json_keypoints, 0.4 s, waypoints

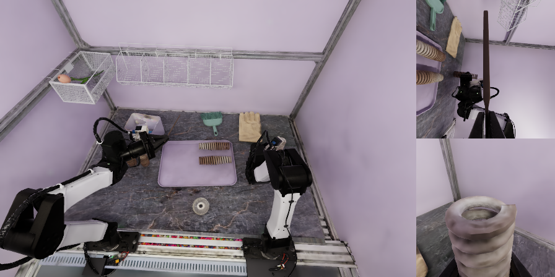R 417 -392 100, 62 -78 -11, -79 -62 -2, 47. L 339 122 242, 56 -83 -8, 11 -2 99, 5. Camera -107 -62 824, 62 1 -79, 4 -100 1
{"right": {"points": [342.6, -298.7, 113.8, 442.9, -371.5, 100.8, 390.2, -413.0, 99.3]}, "left": {"points": [271.9, 221.3, 251.5, 340.0, 121.7, 254.4, 337.3, 122.2, 229.6]}}

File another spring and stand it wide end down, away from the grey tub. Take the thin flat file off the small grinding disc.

{"right": {"points": [339.0, -299.8, 106.9, 418.9, -388.8, 92.1, 401.9, -401.6, 92.3]}, "left": {"points": [272.0, 221.3, 252.2, 339.9, 121.8, 253.2, 337.7, 122.1, 233.3]}}
